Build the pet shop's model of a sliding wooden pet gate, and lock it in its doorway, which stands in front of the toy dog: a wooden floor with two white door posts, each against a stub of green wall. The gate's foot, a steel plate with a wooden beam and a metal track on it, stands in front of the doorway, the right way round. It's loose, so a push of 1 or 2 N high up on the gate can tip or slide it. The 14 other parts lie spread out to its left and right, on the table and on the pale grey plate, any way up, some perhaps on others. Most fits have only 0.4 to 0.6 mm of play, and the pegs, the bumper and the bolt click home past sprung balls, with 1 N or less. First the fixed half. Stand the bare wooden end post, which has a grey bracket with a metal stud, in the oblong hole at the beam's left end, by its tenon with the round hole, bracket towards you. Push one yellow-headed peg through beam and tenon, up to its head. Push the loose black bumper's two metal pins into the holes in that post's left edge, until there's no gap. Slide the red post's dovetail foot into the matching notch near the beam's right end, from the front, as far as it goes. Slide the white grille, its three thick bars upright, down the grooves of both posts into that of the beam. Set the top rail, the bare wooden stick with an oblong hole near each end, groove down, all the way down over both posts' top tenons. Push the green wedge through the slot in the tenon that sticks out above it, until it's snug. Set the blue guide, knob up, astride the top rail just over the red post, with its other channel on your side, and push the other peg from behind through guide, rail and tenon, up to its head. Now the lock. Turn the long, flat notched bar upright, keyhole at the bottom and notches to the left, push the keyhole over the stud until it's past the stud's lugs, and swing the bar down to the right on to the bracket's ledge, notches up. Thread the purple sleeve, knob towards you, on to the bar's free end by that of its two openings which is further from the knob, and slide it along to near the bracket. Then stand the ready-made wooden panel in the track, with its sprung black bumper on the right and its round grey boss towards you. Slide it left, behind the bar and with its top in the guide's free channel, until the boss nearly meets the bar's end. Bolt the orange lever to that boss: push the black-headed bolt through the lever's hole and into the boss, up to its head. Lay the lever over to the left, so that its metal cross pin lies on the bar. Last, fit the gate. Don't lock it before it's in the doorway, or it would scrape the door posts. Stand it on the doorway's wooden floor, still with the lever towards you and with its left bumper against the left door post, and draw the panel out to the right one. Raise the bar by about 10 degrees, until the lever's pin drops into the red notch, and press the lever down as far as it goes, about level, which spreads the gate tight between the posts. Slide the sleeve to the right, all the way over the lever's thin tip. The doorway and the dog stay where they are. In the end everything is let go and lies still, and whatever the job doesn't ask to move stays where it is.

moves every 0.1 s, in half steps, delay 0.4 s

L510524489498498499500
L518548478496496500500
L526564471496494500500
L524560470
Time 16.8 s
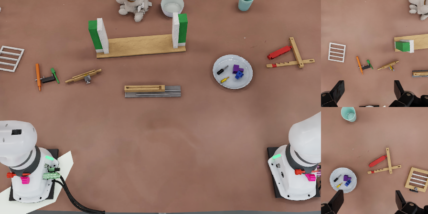C566 R637698466500600496600500495089e631642353 L375682460504600499600496500089e369641345

L522556471498496499500
L522558469497494501500
L525558472496494500500
L525556472497494501500
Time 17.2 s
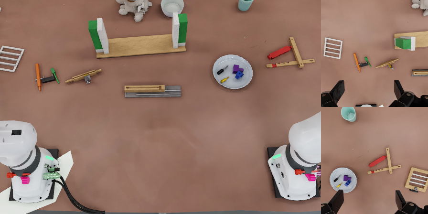C566 R637698466500600496600500495089e631642353 L380693455504600496600496503089e369640340

L522556473498494499500
L523558471498496499500
L524558470496496498500
L523558471496494500500
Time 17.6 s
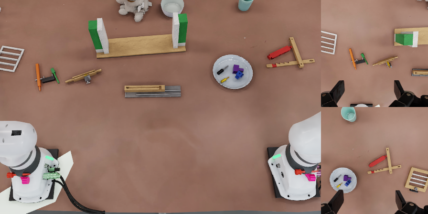C566 R637698466500600496600500495089e631642353 L384705449504600493600497508089e370639335

L522556473496494500500
L523556471497494501500
L523556471498494499500
L523556471498496499500
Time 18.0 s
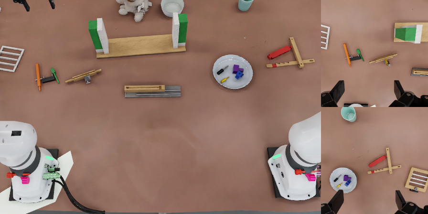C566 R637698466500600496600500495089e631642353 L388716444504599490599497511089e371639332

L523558471496496498500
L525558472496494500500
L523558471497494501500
L524556474497496501500
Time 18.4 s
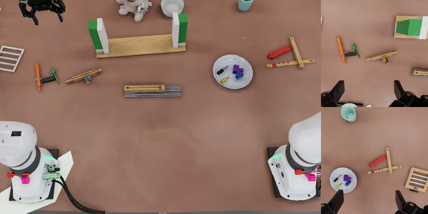C566 R637698466500600496600500495089e631642353 L393729437505599487599497515089e371638330

L524558474496496498500
L524558474496494498500
L522560473496494500500
L524558474497494501500
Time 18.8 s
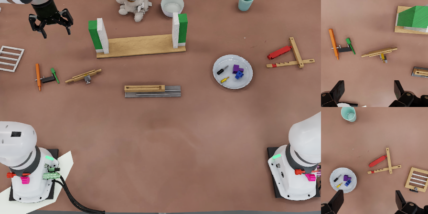C566 R637698466500600496600500495089e631642353 L398741431505599484598498518089e372638329

L524556474498494499500
L524558474496494498500
L522558473496496500500
L523558476496496500500
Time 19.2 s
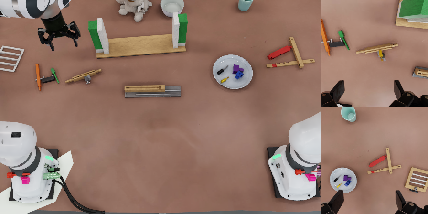C566 R637698466500600496600500495089e631642353 L403753425506598481597499522089e373639331

L516534486
L513530487498496499500
L513528487
L516538481498496499500
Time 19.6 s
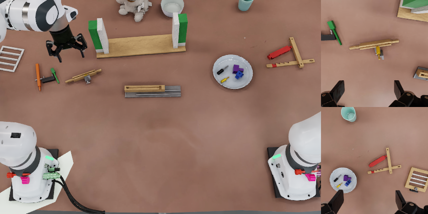C566 R637698466500600496600500495089e631642353 L407765420506597478597499526089e373639334

L511524492
L507514495
L508514493
L509520491497498501500
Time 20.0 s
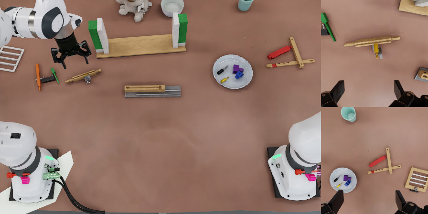C566 R637698466500600496600500495089e631642353 L410772417507597477596499528089e374639336

L507518495
L506514496
L507512495
L508512493
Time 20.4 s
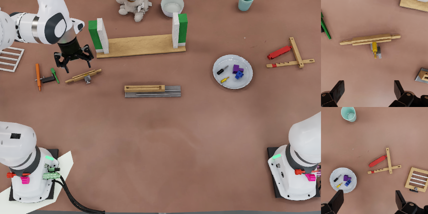C566 R637698466500600496600500495089e631642353 L411774415507597477596499529089e375640338

L506512496
L503508499
hold
hold
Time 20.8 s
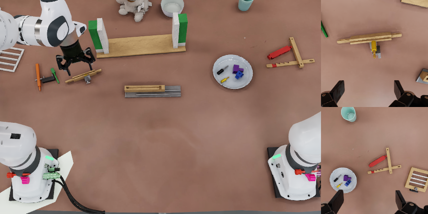C566 R637698466500600496600500495089e631642353 L412777414507597476596500529089e375640340

hold
L499462511487496495460
L495424524476494490460
L489426539466496487460
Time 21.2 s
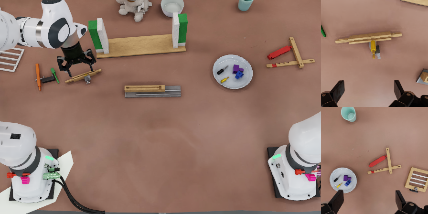C566 R637698466500600496600500495089e631642353 L412778414507597476596500529089e375640340

L487462538466496487460
L494506533464496486461
L492508538466496487471
L489516539466496487481
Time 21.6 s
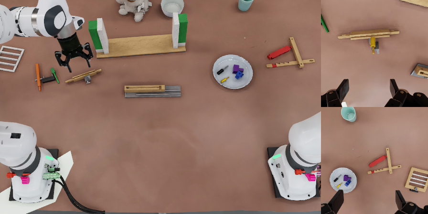C566 R637698466500600496600500495089e631642353 L412769417512593466595499532071e374641343

L492532538466496487492
L494550535470496489500
L492552534471498490500
L496526521485500495500
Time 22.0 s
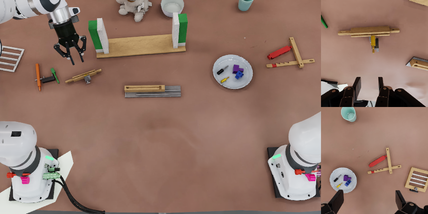C566 R637698466500600496600500495089e631642353 L409769424523579443593499536026e372651365

L497524514491500495500
L497526510495498497500
L495538509491498495500
L495528509493500496500
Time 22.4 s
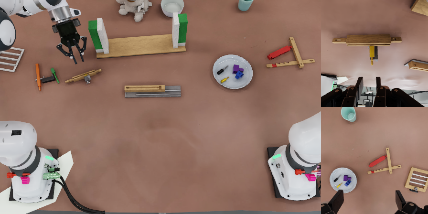C566 R637698466500600496600500495089e631642353 L408780430530564429592500539027e370664382

L498512508495500497500
L499508506
L498520504496500500500
L498520504
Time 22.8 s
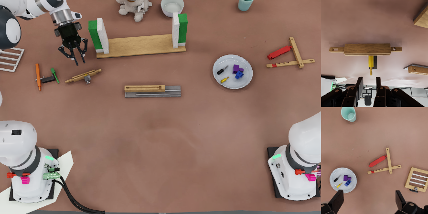C566 R637698466500600496600500495089e631642353 L407786431532561427592499540027e369671388

L497512505496500498500
L496508504
L496514504496500498500
L498514504
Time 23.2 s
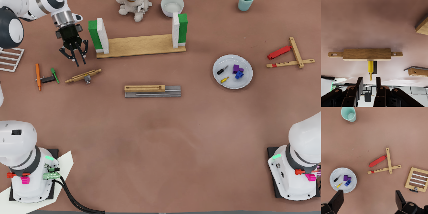C566 R637698466500600496600500495089e631642353 L408789432532559426592500540027e369675390

L499506502
hold
hold
hold
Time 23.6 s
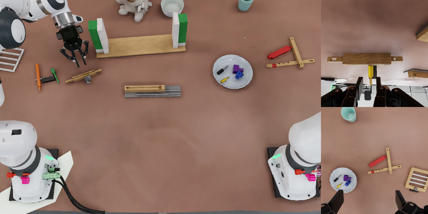C566 R637698466500600496600500495089e631642353 L407791433533557425592500540027e369677392

hold
L505510487
L507520477497502501500
L510524471
L508518479
L505512485
L505510487
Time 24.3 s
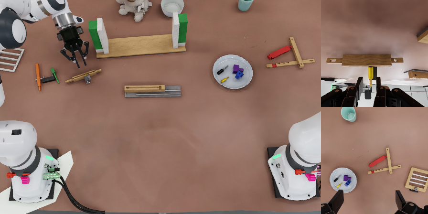C566 R637698466500600496600500495089e631642353 L408793431532557424592500539027e369678392

L508508488
L507508490
L505508489
L505510489
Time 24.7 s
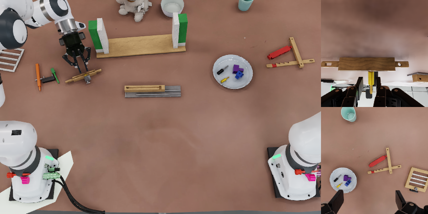C566 R637698466500600496600500495089e631642353 L409796427532556424592501539027e370678392

L505508491
L504502496
hold
hold
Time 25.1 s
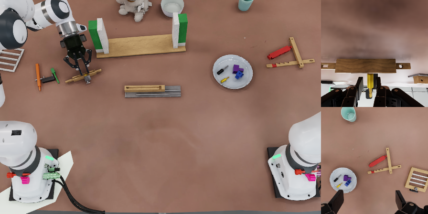C566 R637698466500600496600500495089e631642353 L410797425532556424592501539027e370677392

hold
L501502498500500500472
L500502500502500501472
L500500500502500501475
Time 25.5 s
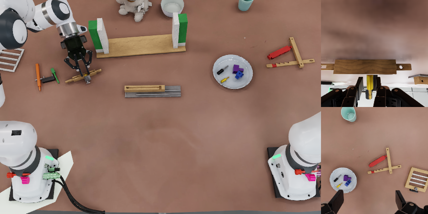C566 R637698466500600496600500495089e631642353 L410798425532557424592501539027e370677392

L501500498500500500485
L500500500500500500489
L500500500500500500489
L500500500500500500489
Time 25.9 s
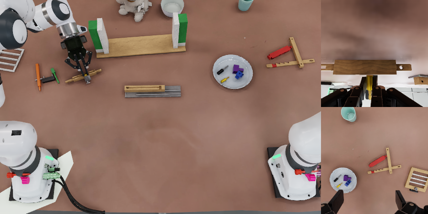C566 R637698466500600496600500495089e631642353 L410798424532557424592501539011e370677392

hold
hold
hold
hold
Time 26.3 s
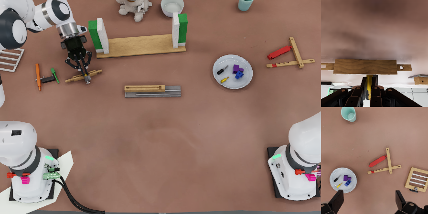C566 R637698466500600496600500495089e631642353 L410798424532557424592501539011e370676391

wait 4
L501486498
L503472495
L496456503507496504490
L487452512512492508490
L475478528521488515490
